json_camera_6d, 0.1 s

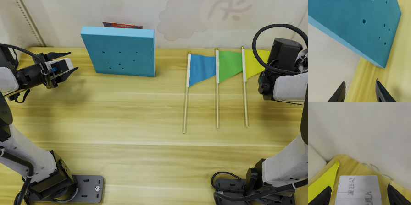R 439 -103 757, 77 -24 59, 52 77 -36, 80. L -253 -124 764, 69 -43 58, 33 90 27, 42. Camera 720, -2 -44 -90
{"right": {"position": [0.439, -0.103, 0.757], "rotation": [0.370, -0.591, -0.717, 0.523, 0.770, -0.365], "gripper": 0.080}, "left": {"position": [-0.253, -0.124, 0.764], "rotation": [0.643, -0.003, -0.766, 0.328, 0.904, 0.273], "gripper": 0.042}}

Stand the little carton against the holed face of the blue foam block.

{"right": {"position": [0.436, -0.098, 0.766], "rotation": [0.374, -0.622, -0.688, 0.545, 0.748, -0.380], "gripper": 0.080}, "left": {"position": [-0.253, -0.124, 0.764], "rotation": [0.643, -0.003, -0.765, 0.328, 0.904, 0.273], "gripper": 0.042}}
